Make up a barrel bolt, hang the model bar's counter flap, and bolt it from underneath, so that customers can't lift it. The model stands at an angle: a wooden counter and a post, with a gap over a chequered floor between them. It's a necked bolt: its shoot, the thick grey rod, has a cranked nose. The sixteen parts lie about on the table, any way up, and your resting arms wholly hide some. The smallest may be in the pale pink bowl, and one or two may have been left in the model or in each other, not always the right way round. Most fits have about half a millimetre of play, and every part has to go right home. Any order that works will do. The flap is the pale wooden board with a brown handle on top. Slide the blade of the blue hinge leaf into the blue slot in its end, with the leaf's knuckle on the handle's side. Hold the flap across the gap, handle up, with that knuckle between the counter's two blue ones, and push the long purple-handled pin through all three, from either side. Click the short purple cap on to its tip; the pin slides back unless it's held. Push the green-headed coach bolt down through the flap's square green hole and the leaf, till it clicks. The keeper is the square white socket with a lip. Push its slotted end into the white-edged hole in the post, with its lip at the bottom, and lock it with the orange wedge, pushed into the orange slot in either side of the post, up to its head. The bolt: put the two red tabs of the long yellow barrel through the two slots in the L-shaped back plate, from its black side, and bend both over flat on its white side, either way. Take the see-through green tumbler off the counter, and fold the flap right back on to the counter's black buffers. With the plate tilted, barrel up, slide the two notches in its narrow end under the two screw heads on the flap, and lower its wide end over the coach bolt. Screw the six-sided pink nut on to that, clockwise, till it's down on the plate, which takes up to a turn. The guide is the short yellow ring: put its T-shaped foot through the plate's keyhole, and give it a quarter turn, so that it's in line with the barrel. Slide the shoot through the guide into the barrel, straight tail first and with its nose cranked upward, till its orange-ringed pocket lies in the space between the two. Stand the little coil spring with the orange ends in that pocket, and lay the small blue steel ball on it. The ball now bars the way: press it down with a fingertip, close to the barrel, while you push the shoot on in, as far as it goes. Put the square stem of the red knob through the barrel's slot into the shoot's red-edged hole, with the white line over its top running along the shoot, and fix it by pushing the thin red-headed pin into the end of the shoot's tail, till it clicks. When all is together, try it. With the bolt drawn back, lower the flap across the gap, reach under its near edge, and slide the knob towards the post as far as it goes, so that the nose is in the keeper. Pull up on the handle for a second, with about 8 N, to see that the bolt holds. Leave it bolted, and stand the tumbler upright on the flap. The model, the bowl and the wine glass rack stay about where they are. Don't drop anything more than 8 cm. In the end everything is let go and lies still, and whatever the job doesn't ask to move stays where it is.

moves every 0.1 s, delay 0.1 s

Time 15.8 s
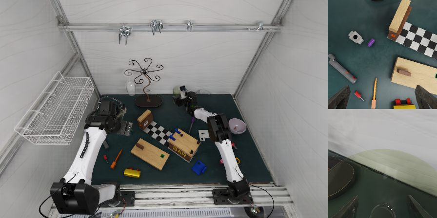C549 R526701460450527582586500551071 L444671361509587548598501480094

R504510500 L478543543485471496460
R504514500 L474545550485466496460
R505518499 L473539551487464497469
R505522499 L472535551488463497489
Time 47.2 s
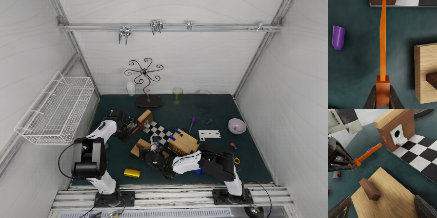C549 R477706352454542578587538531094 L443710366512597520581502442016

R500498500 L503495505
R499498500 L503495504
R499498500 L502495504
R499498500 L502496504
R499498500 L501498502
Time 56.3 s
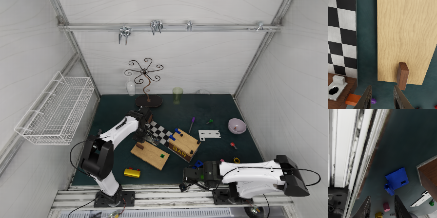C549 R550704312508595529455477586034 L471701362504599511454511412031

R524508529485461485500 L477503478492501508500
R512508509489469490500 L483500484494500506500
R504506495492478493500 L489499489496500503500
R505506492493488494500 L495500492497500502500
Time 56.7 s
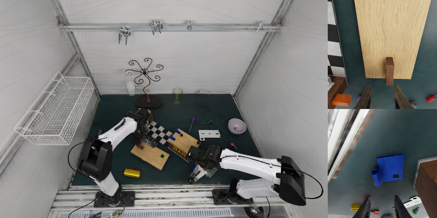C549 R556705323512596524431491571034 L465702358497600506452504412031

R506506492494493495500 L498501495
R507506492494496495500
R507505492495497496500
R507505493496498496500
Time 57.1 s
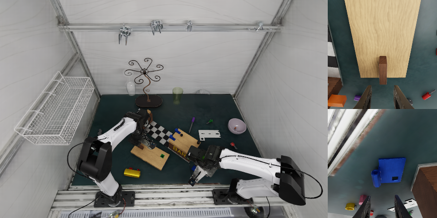C549 R556705323512597523425494566034 L464702356496600504452501412031

R507504494497499496500
R507503495497500497500
R506503496498500497500
R505502497
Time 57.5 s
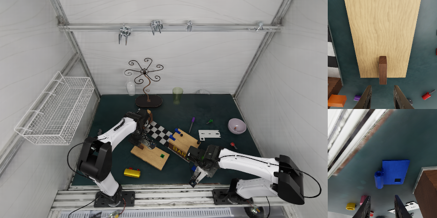C549 R556706322514597521424497565034 L464702356496600504452501412031

R504502498
R502501499
hold
hold
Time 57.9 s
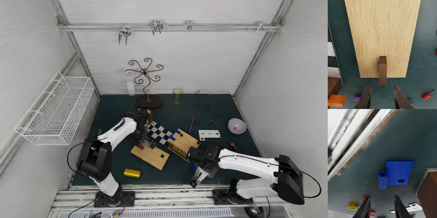C549 R557706321515597520424499565034 L464702356496600504452501412031

hold
R501511502 L498511502
R503522502501500500500 L495522502500498501500
R503527504 L495528503
R498525508 L497527506
R494517512503499503500 L499522508
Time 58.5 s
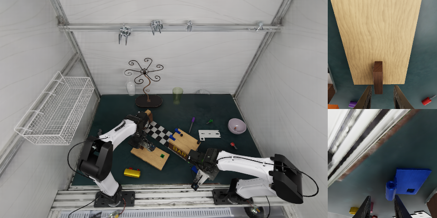C549 R560713320519597518424503565034 L463707354495600502453499412031

R494514511503499503500 L499518508
R497510507 L499512508
R495504507503499503500 L499508507
R495501507503500503500 L498505506
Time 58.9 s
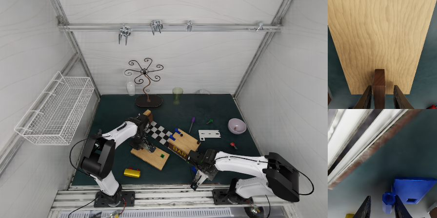C549 R560717321518597518424502564034 L463712355495600503453501412031

R496500506502500502500 L498504504
R497500505 L497504503
R497500505 L498504502
R497500504502500501466 L498502501500500500469
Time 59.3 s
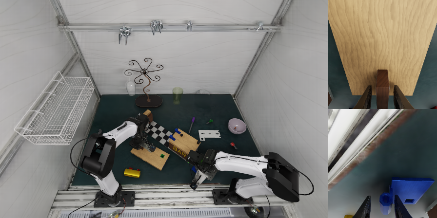C549 R559717321517597519423500564034 L463713356496600504453501412031

R498500503501500501466 L499501501500500500469
R499500502501500500484 L499500500500500500487
R499500502501500500484 L499500500500500500487
R500500502501500500484 L499500500500500500487
R500490501
R500481501
R500470501
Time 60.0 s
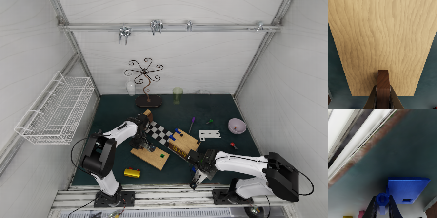C549 R559717322516597520423500564017 L463713356496600504454501411014

R499462501
R498455500
R500452498499499499490
R501456496
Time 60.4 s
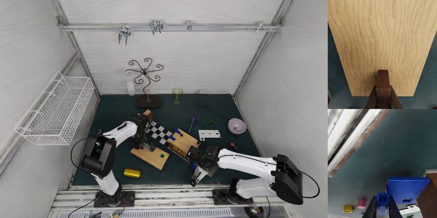C549 R556707323514597521423497564017 L463713356496600504454501411014

R501455495
R501455493498499498490
R499451493499498498490
R494453492499497498490
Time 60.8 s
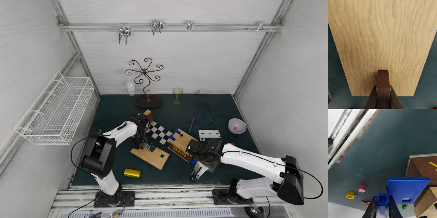C549 R554693325512597522423495564017 L463713356496600504454501411014

R490455492498497497490
R488459493498497497490
R481466494499497497490
R475472494499496498490
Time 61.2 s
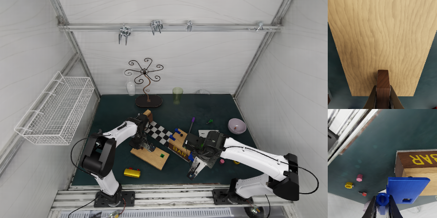C549 R548680325510597523420494560017 L463713356496600504454501411014

R474478495499496498490
R472494497500496499490
R471506497500496500490
R470514497500496501490
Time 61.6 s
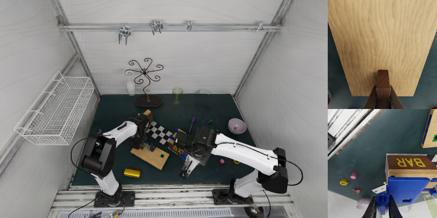C549 R537676324511597523416497554017 L463713356496600504454501411014

R468522499501497503490
R468527500502497505490
R471533500502497504490
R475539499501498503490
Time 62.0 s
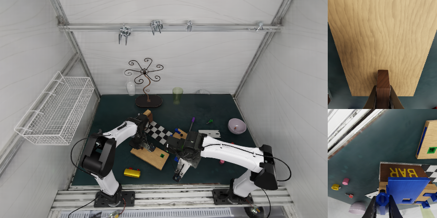C549 R530684324510597523414497551017 L463713356496600504454501411014

R476541500501498504490
R478541500502498504490
R479540500502498505490
R480538500502498505490
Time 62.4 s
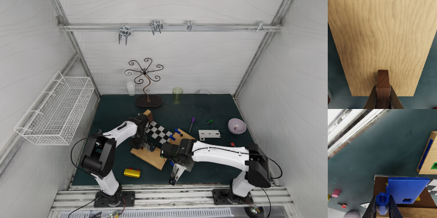C549 R526698324510597523413497549017 L463713356496600504454501411014

R482533500502499505490
R484527500501499504490
R486517499501499504490
R487513499501499503490
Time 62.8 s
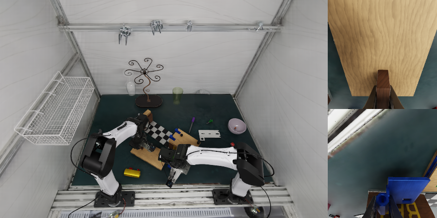C549 R523709325508597524413496549017 L463713356496600504454501411014

R489512498
R490512498
R492511497
R493510497
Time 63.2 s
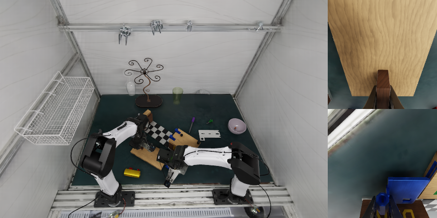C549 R520713326507597525413494548017 L463713356496600504454501411014

R494509497
R494509497
R495509497
R496506496
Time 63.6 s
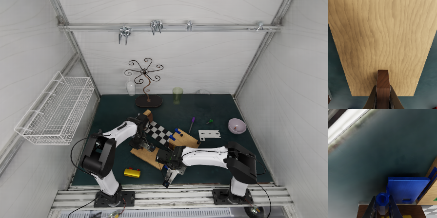C549 R519715326506597525413493548017 L463713356496600504454501411014

R497504496
R498502496
R499501495
R500501495
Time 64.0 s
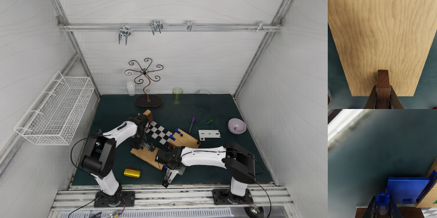C549 R518716326506597525413493548017 L463713356496600504454501411014

R500501495
R500501496
R500501497
R501501498
hold
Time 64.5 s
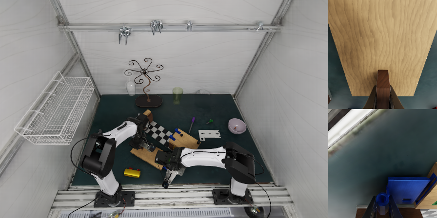C549 R518716325506597525412493547017 L463713356496600504454501411014

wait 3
R499500501500499500490
R497499503
R497499503
R496498503
R495497503
R493496504
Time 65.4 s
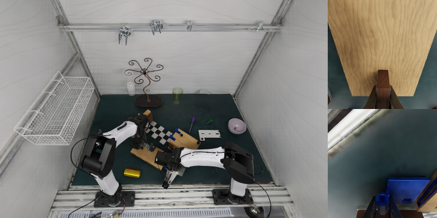C549 R518717325507597525412494547017 L463713356496600504454501411014

R492496505
R490495506
R489494507
R489494507
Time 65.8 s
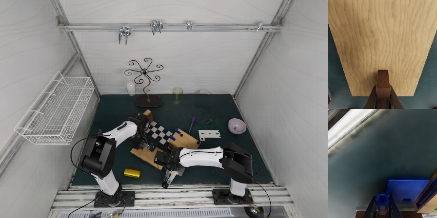C549 R517718325507597525412494547017 L463713356496600504454501411014

R491494506
R494494505
R494494505
R494494505
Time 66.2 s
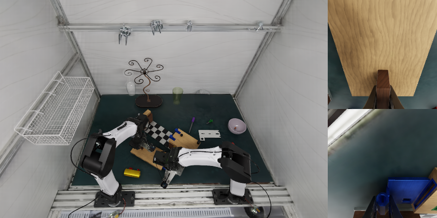C549 R516718326507597524412495547017 L463713356496600504454501411014

R494495504
R493496504
R493497503
R494498503
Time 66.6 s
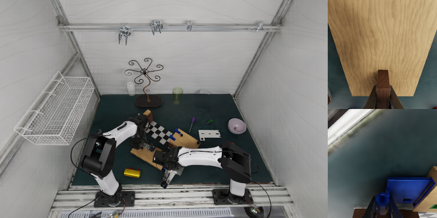C549 R516717326508597524411496546017 L463713356496600504454501411014

R494498503
R494498503
R495498503
R496498502
R496498502
R496499502
R496498502
R496498502
R496499502
R496499502
R496499502
R497499502
R497499501
R497499501
R497499501
R497499501
R497499501
R497499501
R500499500
R503499499
R504499498501500502490
R504500498
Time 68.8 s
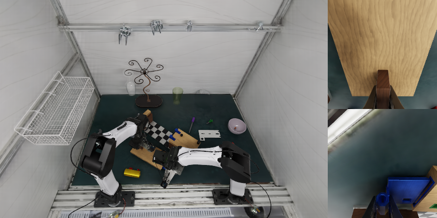C549 R516717326508597524411496546017 L462713357495600504454501411014

R504499498
R504499498
R504499498
R504499498
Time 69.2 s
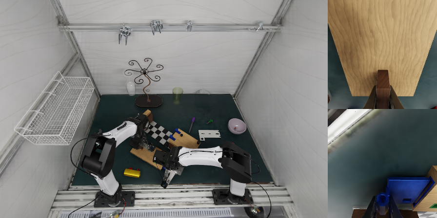C549 R516717326506597524411494546017 L462713357495600504454501411014

R504499498
R504499499
R506500498
R507501497499500497490
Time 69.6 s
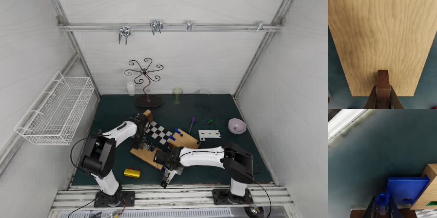C549 R515716326503597526412491546017 L462713356495600504454501411014

R508501497499500497490
R508501497499500497490
R508501497499500497490
R507501497499500497490
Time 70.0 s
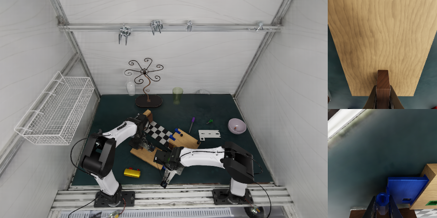C549 R515716327503596526412490546017 L462713356495600504454501411014

R507501498499500497490
R506501498
R506501498
R505501498
R505501498
R505501498
R505501499
R504501499
R503502499
R501502499
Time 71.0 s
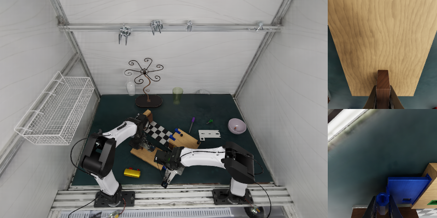C549 R516716326504596526411491546017 L462713356496600503454501411014

R500502499
R499502499
R499502500
R499502500
R499502500
R499502499
R499502500
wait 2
R501501499
R502501499499500499490
R502501499
R502501499
R502501499
R502501499
R502501499
R502501499
hold
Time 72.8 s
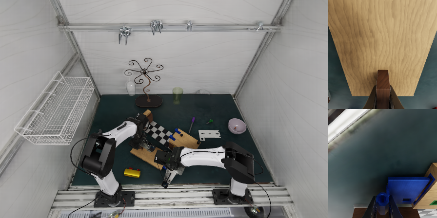C549 R517716326505596526411492546017 L462713356496600503454501411014

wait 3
R500500500
R499500500499500499490
hold
hold
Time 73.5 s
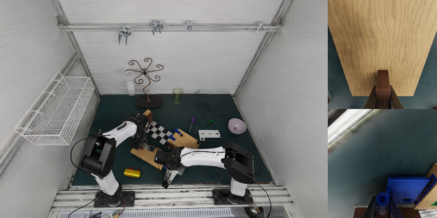C549 R517716326506597525411494546017 L462713356496600503454501411014

R496498502
R494497503
R493497503
R494499503
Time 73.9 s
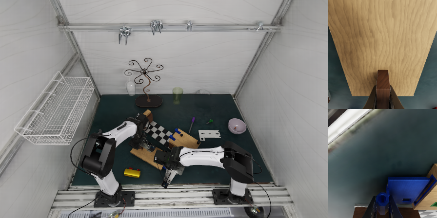C549 R517716326506597525411494546017 L462713356496600503454501411014

R496500503
R496501503
R497500503
R497500503
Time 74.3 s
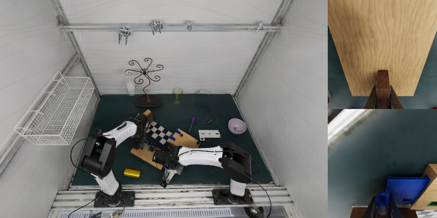C549 R515716326507597525411494546017 L462713356496600503454501411014

R498500503
R498500502
R498500502
R498500502
R498500502
R498500502
R498500502
R498500502
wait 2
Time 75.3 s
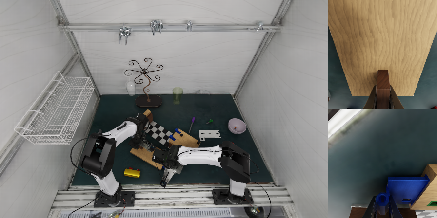C549 R515716327507597524411495546017 L462713357495600504455501411014

hold
R499500500
R500501499
R501501498
R501501498
R499501499501500502490
R498501500502500504490
R497500499501501503490
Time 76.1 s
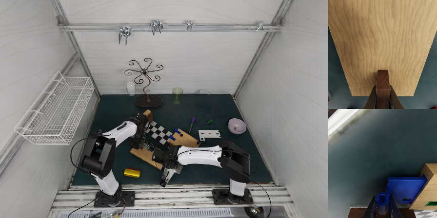C549 R514716327506597525411493546017 L462713357495600504454501411014

R498499498500502501490
R500497498499501499490
R500496500499500499490
R500497501500499500490
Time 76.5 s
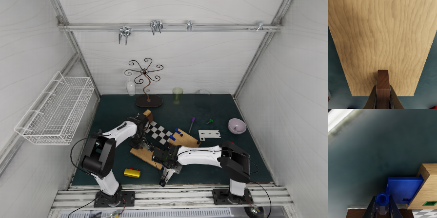C549 R513716328505597525411492546017 L462713357495600504454501411014

R500497502501498501490
R499497501501499502490
R498497500
R494497502501501502490
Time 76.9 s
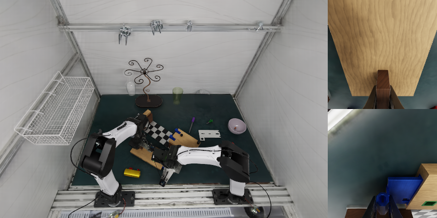C549 R513716328505597525411493545017 L462713357495600504454501411014

R490497504
R487497507500501501490
R484497508
R485498508
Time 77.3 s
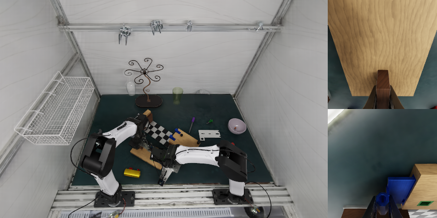C549 R511716329505597525411492545017 L462713357495600504454501411014

R487498507
R492498504
R493498504500500499490
R493498504
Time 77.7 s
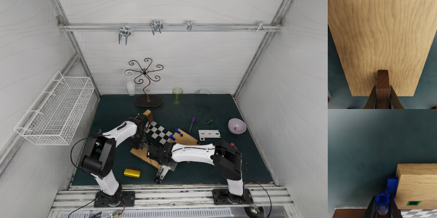C549 R507716331505597525411492546017 L462713357495600504454501411014

R492498504
R493498503500500500490
R491497504
R489497506501500504490
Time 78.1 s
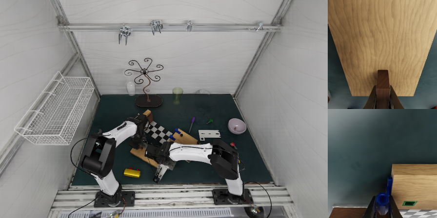C549 R506716332507597524411495546017 L462713357495600504454501411014

R489497505501500504490
R489498505502500504490
R490497505502500504490
R490497505502500504490
R490497504501500504490
R490498504501500504490
R491498504501500504490
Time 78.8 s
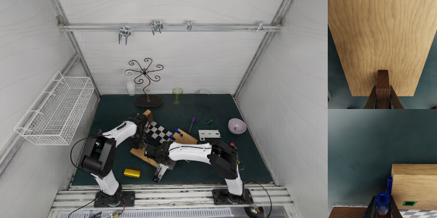C549 R505716332507597524411495545017 L462713357495600504454501411014

R492498504501500504490
R492498504501500504490
R492498504502500503490
R492498504502500503490
R492498504501501503490
R493498503501501503490
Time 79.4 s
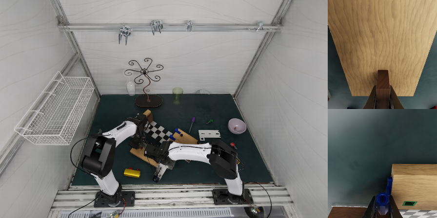C549 R505716332507597524411495545017 L462713357495600504455501411014

R493498503501500503490 L502500499
R494497502501500503490 L503500498
R494497503501500503490 L503500498
R494497502501500503490 L503500498
R494497502501500503490 L503500498
R494497502501501503490 L502500498
R494497502501501503490 L502500498
R494497502501500503490 L502500499
R494497502501500503490 L502500499
R494498502501500503490 L502500499
R495498502501500503490 L502500499
R497499501501500502490 L502500499
R500500500500500500490 L502500499
R500500500500500500514 L502500499
L502500499
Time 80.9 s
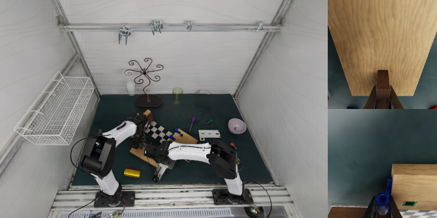C549 R505716332507597524411495545017 L461713357494600504455501411014

L502500499
R507503497499500497490
R506503497499499497490
R505502498500499498494
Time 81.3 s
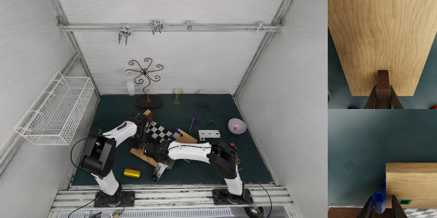C549 R504715333506597524411494546024 L462713357494600504454501411014

R502502499
R502502499
R502502499
R502501500
R502499500
R500499501
R498498502
R496498504 L503500498
R493497505501500501500 L505500497
R491496506 L505500497
R488495506502500502500 L505500497
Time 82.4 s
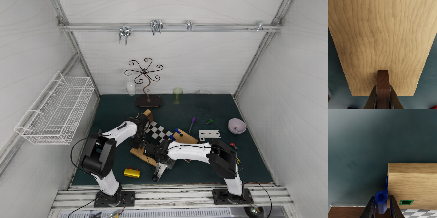C549 R504715332506597523411495546021 L462713357494600504454501411014

R488495506502500503500 L505500497
R488495506502500503500 L505500497
R488495506502500504500 L505500497
R488495506502500504500 L505500497
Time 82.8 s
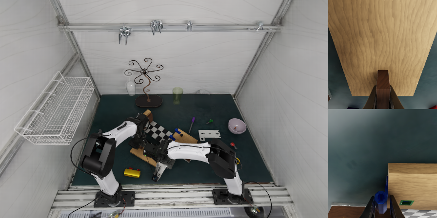C549 R504715332508597523411496546021 L462713357494600504454501411014

R488495506502500504500 L505500497
R488495506502500504500 L505500497
R488495505502500504500 L505500497
R488495506502500504500 L505500497
R488495506502500504500 L505500497
R488495506502500504500 L505500497
R488495506502500504500 L505500497
R488495506502500504500 L505500497
R488495506502500504500 L505500497
R488495506502500504500 L505500497
R488495506503500504500 L505500497
R488495506503500504500 L505500497
R488495506502500504500 L505500497
R495497502501500502500 L502500498
R501500498500500500500 L500500500
R501500498
R501500498
R502500499500500500507 L501500500500500500516
R502500499500500500507 L501500500500500500516
R503500498 L501500500500500500514
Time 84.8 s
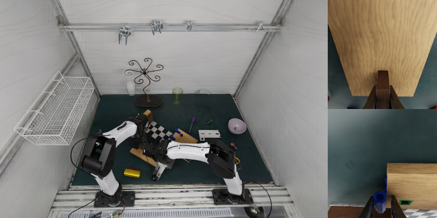C549 R502715333505597524411493546026 L463713356497600503454502411022

R515501493497500494500 L491500504502500505500
R523502489495500490500 L487500505503499508500
R524502489495500490500 L486500505503499508500
R522490487495501490500 L487487505503498507500
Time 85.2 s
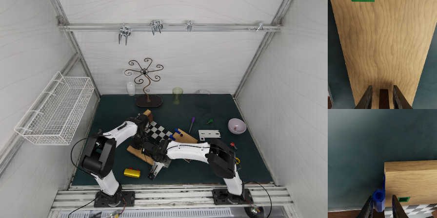C549 R498715335499596527412486545028 L465713356501600502454502411029

R519477485495501492500 L488474504503496505500
R510472489493508499500 L489466502504486499500
R501472493492514506500 L488464500506477495500
R495482498489523513500 L485466497507467490500
